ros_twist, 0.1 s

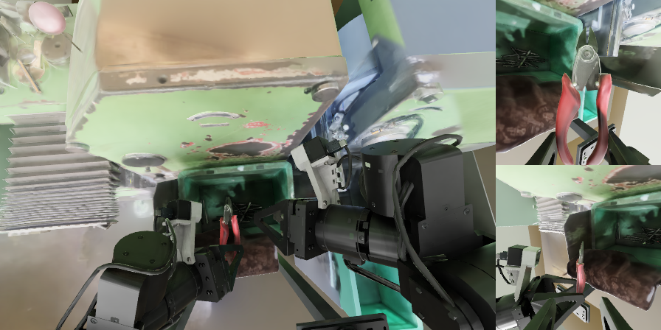R 294 -43 507, 17 66 -73, -1 -74 -68, 45. L 237 33 437, 22 -62 -76, 9 -76 64, 47. Camera 312 10 859, 18 -7 -98, -9 -99 5

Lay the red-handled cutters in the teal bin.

right_twist: {linear: {x: 0.000, y: 0.000, z: 0.000}, angular: {x: -0.01, y: 0.01, z: -0.02}}
right_gripper: {position: 0.045}
left_twist: {linear: {x: -0.008, y: 0.011, z: -0.019}, angular: {x: 0.03, y: 0.08, z: -0.01}}
left_gripper: {position: 0.003}
